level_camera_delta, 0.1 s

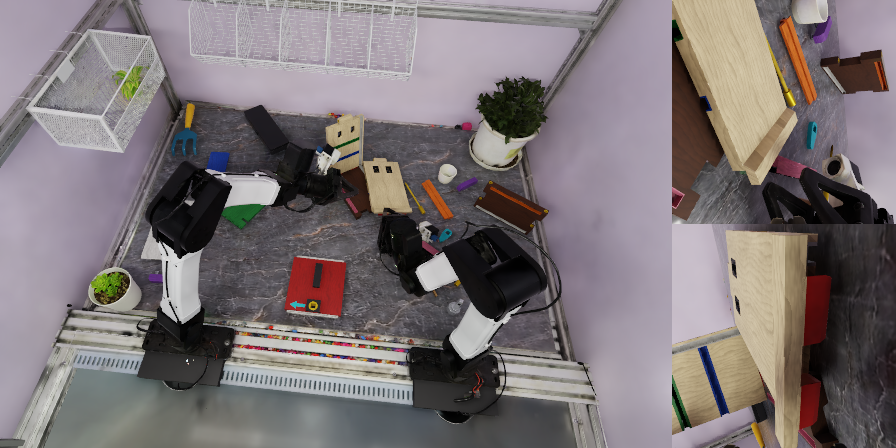R 154 833 502, -16 41 90, -8 90 -43, 38. L 62 781 549, 89 44 15, 46 -87 -20, 0. Camera 888, 2 87 50, 100 -2 0

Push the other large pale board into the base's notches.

R501506508500500500501
